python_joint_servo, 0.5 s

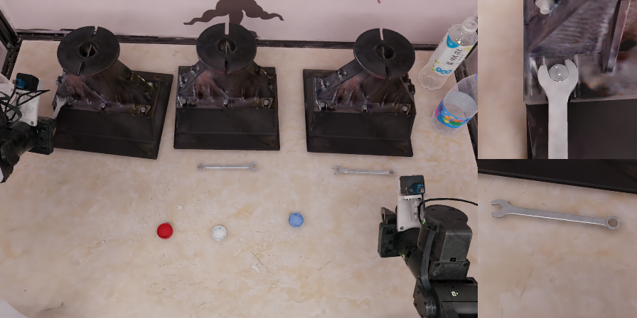R joints 1 45 20 -16 -2 -5, 263 -295 110, 76 4 -65, 9 -99 4, 26. L joints 16 104 60 -4 18 19, 454 389 89, 71 -11 -69, -16 -99 -1, 8. Camera 2 1 873, 43 -1 -90, 1 -100 2
right.servo_j([0.022, 0.786, 0.357, -0.282, -0.037, -0.087])
right.gripper.move(0.026)
left.servo_j([0.286, 1.815, 1.049, -0.066, 0.315, 0.338])
left.gripper.move(0.008)

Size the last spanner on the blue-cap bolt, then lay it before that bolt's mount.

right.servo_j([0.017, 0.807, 0.362, -0.254, -0.008, -0.011])
left.servo_j([0.290, 1.818, 1.061, -0.073, 0.344, 0.353])
left.gripper.move(0.000)
